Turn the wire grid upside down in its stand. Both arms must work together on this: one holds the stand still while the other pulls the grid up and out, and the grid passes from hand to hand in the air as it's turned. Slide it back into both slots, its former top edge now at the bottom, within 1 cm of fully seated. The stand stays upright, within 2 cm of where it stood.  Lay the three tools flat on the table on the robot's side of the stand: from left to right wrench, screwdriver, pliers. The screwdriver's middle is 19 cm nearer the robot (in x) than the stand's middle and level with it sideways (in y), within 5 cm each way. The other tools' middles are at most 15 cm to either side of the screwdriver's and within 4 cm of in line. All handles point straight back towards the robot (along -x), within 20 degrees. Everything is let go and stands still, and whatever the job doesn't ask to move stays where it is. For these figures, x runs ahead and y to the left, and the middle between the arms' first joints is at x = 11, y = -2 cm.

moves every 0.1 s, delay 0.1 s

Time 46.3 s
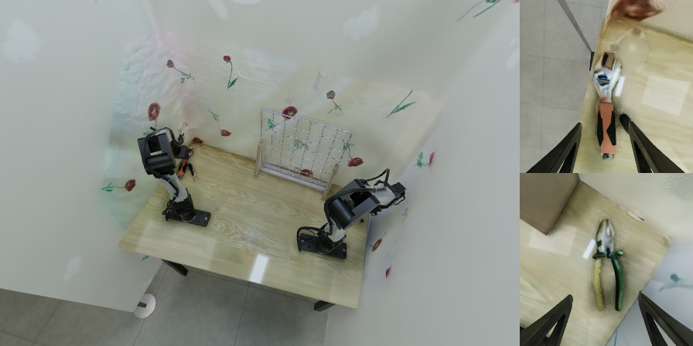C554 R611735370496594534598498517084 L395735445502594535599501490059

R499522502 L502525504
R494533502497501505500 L503531504498498499500
R486539499495501508500 L503529503498497499500
R482538499495500508500 L505524502498498499500
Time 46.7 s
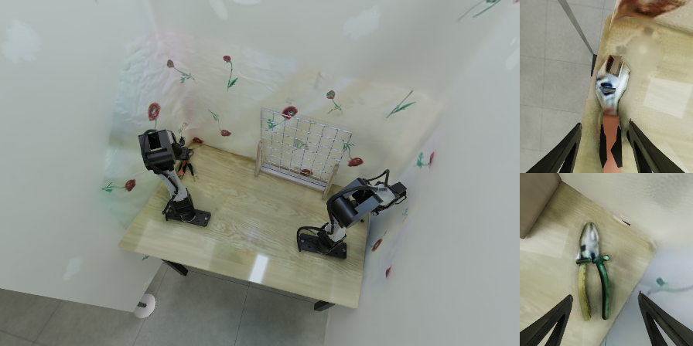C554 R616738373501593536598493517084 L394743448501594535600502491059

R482529498495500507500 L505515501
R482523496495500507500 L504509499
R484518494495501506500 L504504498
R485516493495501506500 L504503498
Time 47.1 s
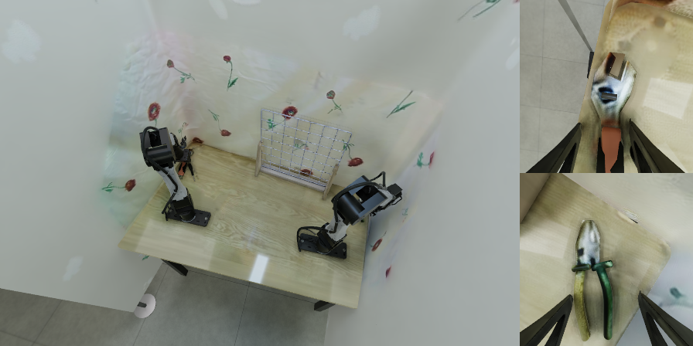C554 R615743374499593536598494517084 L394747449501594535600502492059

R485516492495500506500 L504503498
R485516492495500506500 L504503498
R485516493496500505460 L504503498498499499460
R488512494496500504460 L504503498498499499460
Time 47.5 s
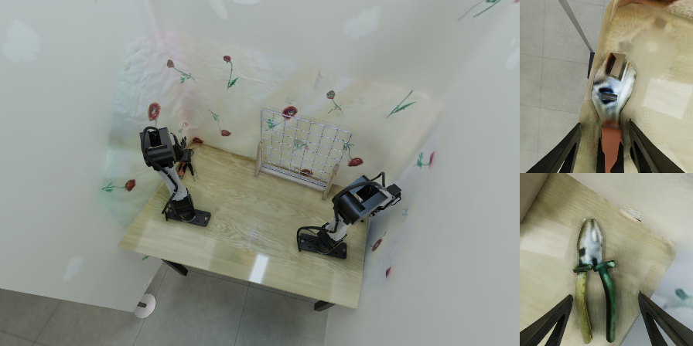C554 R612746373496594534599498517063 L395747449502594535600501492038

R495506496498500502460 L502503498499499499462
R497505497498500501460 L500503497499499500475
R497505497498500501460 L500503497498499500475
R496505497498500501460 L500503497498499500475
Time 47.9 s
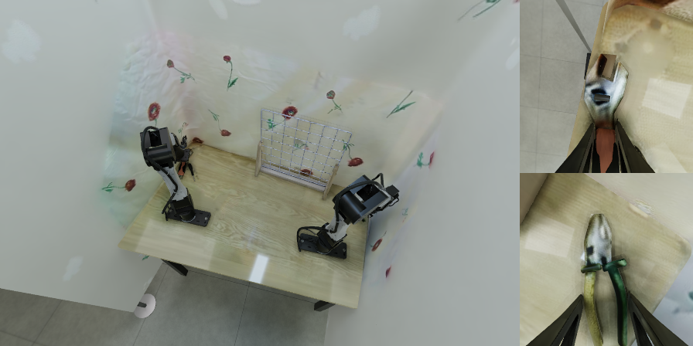C554 R612746373496594534599498517056 L395747449502594535600501492026

R496498497 L500496497
R496491497 L500489497
R498473497 L499471500
R500456499 L499454501
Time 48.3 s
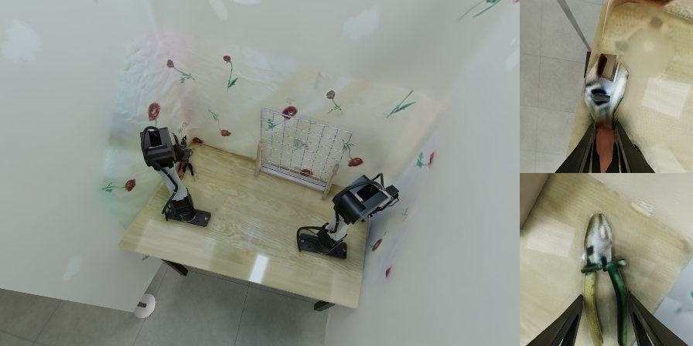C554 R610746372493594532599502516056 L396747448503595532600500492026

R511448506503500495490 L498445508505500501490
R519446514506500491490 L496440517510500503490
R516461513506500493490 L495450522512500503490
R510476509505500495490 L496463518511500502490
